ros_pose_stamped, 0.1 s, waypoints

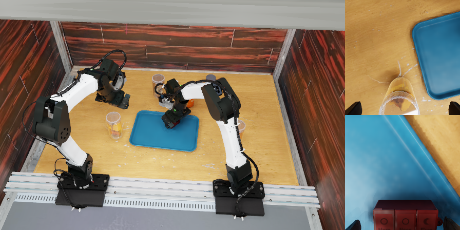R 344 -37 27, 17 19 -97, 75 -66 0, 87. L 299 207 180, 39 -15 -91, -34 -94 1, 91. Camera -606 -72 1093, 68 3 -73, 5 -100 1
right_pose: {position: {x: 0.3438, y: -0.0374, z: 0.0270}, orientation: {x: -0.903, y: -0.410, z: -0.116, w: 0.053}}
right_gripper: {position: 0.0871}
left_pose: {position: {x: 0.2993, y: 0.2067, z: 0.1802}, orientation: {x: 0.962, y: -0.168, z: 0.210, w: 0.041}}
left_gripper: {position: 0.0913}

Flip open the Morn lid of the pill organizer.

right_pose: {position: {x: 0.3348, y: -0.0437, z: 0.0639}, orientation: {x: -0.923, y: -0.347, z: -0.131, w: 0.102}}
right_gripper: {position: 0.0921}
left_pose: {position: {x: 0.2993, y: 0.2065, z: 0.1809}, orientation: {x: 0.961, y: -0.172, z: 0.213, w: 0.042}}
left_gripper: {position: 0.0922}
